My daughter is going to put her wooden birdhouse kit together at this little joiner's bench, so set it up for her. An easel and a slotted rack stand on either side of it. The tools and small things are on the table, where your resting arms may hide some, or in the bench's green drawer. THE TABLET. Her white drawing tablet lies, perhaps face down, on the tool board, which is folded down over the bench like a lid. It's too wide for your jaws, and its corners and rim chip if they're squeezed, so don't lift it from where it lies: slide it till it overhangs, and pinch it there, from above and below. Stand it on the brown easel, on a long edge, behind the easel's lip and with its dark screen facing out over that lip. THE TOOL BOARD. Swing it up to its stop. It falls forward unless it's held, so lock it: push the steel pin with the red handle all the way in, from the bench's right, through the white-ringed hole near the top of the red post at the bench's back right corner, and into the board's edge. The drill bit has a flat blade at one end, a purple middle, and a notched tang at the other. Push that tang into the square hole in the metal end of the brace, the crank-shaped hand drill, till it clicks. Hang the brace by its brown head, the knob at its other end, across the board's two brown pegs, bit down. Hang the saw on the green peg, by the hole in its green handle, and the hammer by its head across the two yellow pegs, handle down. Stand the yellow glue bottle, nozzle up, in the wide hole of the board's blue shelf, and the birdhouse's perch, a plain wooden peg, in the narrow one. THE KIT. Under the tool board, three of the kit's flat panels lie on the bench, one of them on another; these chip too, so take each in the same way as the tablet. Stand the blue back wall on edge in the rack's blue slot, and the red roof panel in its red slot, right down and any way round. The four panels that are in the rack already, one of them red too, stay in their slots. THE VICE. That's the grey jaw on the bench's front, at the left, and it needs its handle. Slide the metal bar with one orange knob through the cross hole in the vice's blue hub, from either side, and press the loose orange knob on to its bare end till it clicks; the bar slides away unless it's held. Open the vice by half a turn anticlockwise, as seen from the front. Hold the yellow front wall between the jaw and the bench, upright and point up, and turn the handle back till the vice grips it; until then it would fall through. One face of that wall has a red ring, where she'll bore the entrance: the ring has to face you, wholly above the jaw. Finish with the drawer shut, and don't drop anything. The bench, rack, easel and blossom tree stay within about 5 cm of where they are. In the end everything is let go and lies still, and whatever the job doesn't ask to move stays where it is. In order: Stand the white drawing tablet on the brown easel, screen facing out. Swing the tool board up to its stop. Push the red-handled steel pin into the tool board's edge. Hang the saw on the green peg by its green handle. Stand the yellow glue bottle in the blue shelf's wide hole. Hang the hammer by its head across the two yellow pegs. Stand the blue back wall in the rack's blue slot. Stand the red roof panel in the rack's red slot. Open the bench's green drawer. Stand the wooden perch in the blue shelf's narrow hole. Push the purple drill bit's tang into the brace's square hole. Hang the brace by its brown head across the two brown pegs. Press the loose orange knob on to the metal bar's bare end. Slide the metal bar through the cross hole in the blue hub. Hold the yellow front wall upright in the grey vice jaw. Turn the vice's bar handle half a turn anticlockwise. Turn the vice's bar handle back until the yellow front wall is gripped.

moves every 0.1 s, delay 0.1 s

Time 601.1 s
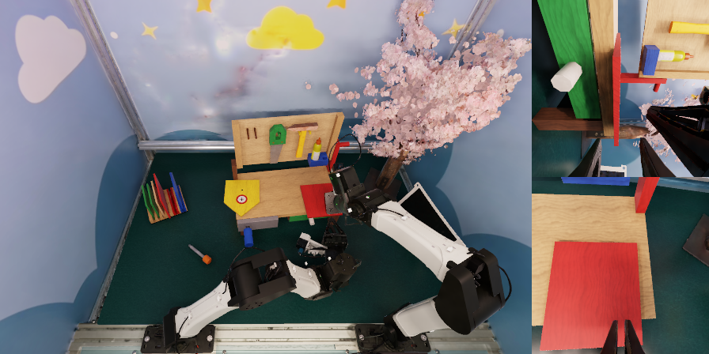C551 R562681374499576565599494508003 L555692360500499600498400499036

R517459506521495509511 L501504500498488502500
R517462506520495509506 L501503499499489502500
R518462505521495508512 L499504498499492502500
R519461505521495508512 L498505498499494503500
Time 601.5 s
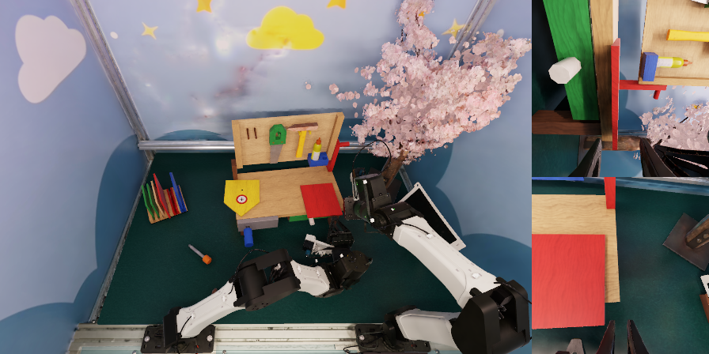C551 R574679369499573568600496506018 L557692361490500600498400500036

R519462504521495507506 L498504497499496502500
R519461505522495506512 L499502500500497501500
R520462505522495505512 L499501502
R520463505522494505506 L499501503
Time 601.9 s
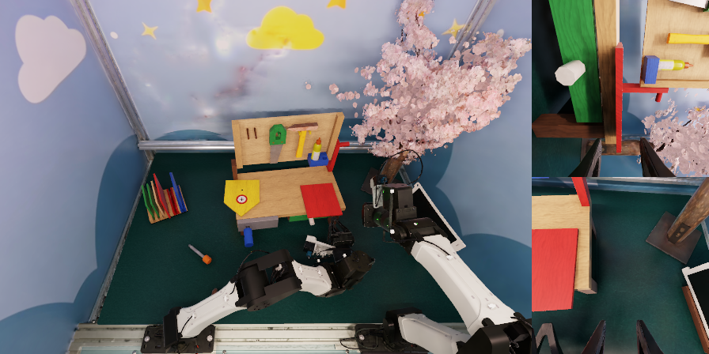C551 R587679363499569572600498503036 L557693361488500599500400500036

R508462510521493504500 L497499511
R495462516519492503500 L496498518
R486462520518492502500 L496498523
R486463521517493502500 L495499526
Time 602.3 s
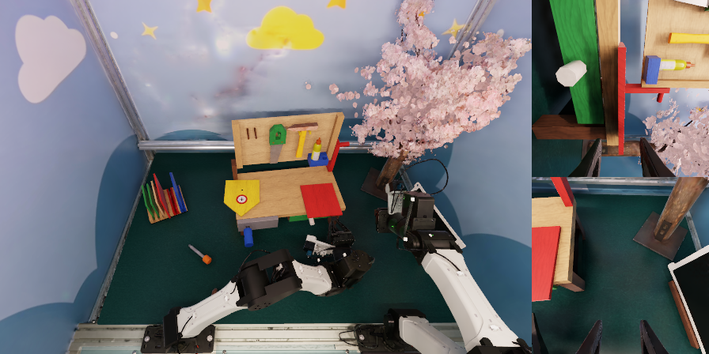C551 R592678361499567574600499502036 L556693364487500599500400500036

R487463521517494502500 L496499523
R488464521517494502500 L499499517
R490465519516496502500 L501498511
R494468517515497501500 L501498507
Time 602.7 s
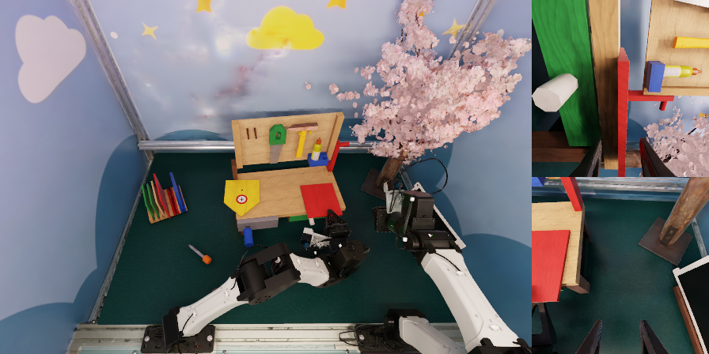C551 R590677362495564577600500506036 L555693369486500599500400500036

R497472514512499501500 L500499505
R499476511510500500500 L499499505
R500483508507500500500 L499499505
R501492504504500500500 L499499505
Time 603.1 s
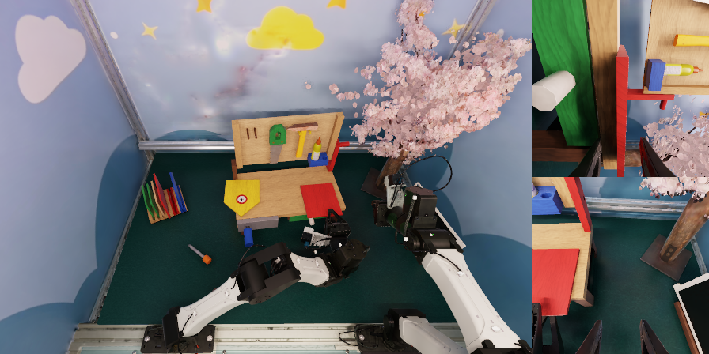C551 R589670366493556583600500508036 L555693370487500599500400500036

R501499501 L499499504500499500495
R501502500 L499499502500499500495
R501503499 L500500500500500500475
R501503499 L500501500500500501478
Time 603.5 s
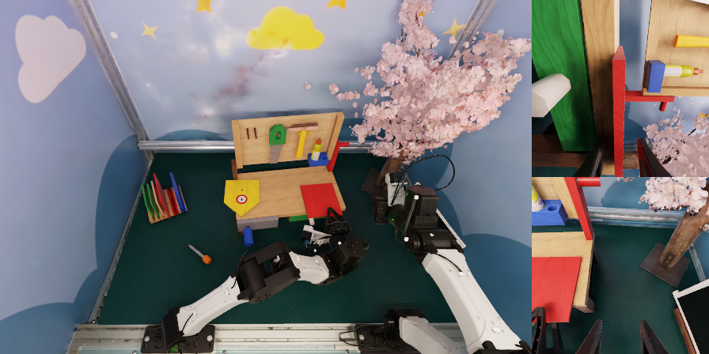C551 R589669366493554584600500508036 L555693371486500599500400500021

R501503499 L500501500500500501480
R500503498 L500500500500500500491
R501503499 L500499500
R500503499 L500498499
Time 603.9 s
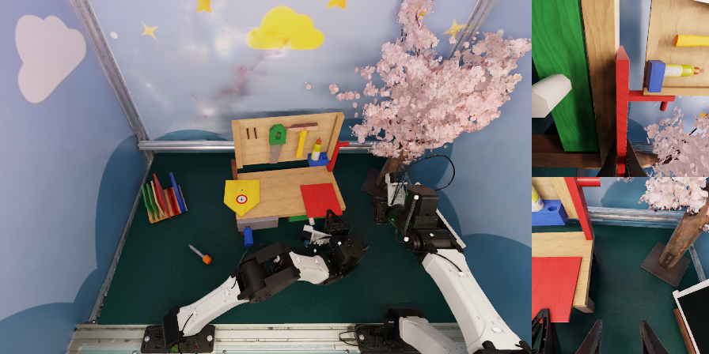C551 R589669366493554584600500508036 L555693371486500599500400500006

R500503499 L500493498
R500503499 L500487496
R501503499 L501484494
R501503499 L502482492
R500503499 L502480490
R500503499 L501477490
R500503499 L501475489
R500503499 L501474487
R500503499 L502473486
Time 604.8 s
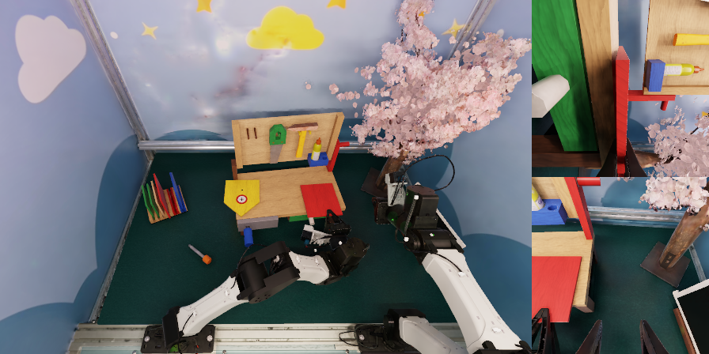C551 R589669366493554584600500508036 L555692370486501599503400501006

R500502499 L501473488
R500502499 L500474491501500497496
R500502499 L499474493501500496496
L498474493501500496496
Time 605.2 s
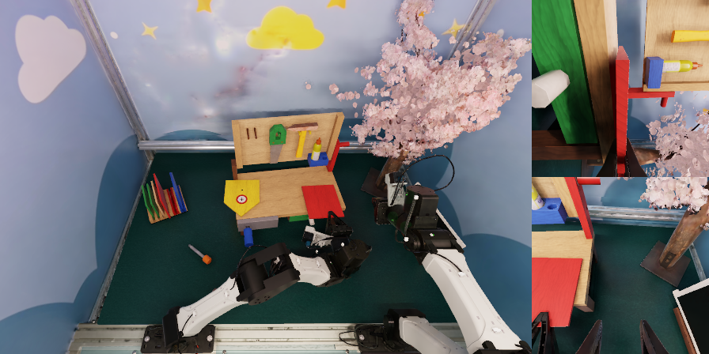C551 R589669366493555583600500508036 L556692369487501599504400502006

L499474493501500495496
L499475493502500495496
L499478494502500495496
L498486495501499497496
